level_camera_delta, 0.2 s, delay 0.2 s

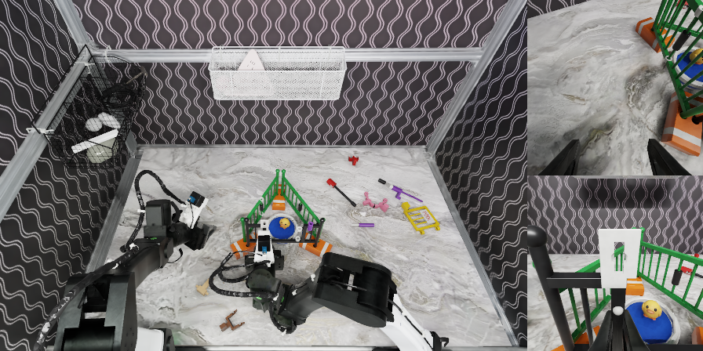R -3 787 425, 1 0 100, 100 1 -1, 10. L -178 801 471, 47 61 64, 82 -4 -56, 63. Camera 891, -1 78 63, 100 1 0

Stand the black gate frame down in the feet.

R500506501500500500490 L500500500500500500501
